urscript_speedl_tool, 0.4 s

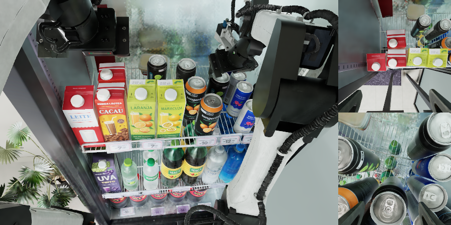R 195 482 548, -15 91 40, 94 1 33, 78. L -123 284 360, -4 87 50, 100 -1 9, 94. Camera 654, 5 79 62, 100 -6 0

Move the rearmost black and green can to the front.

speedl(in_tool([0.164, 0.084, 0.012, 0.02, 0.41, -0.05]), a=5) # right
rq_move(26) # right
speedl(in_tool([0.000, 0.000, 0.000, 0.00, 0.00, 0.00]), a=5) # left
rq_move(0) # left
